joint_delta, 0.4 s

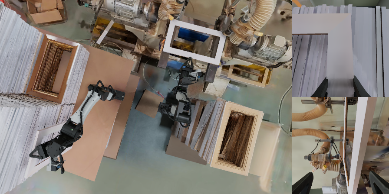R joints 3 82 15 65 2 88, 374 -232 189, 100 1 -3, -3 -3 -100, 93. L joints 168 89 109 -30 41 -85, -392 442 501, -59 79 -13, -9 9 99, 37. Camera 5 10 1349, 3 -2 -100, 28 -96 3

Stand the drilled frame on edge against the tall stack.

R497515493492481510501 L493580469685466558463
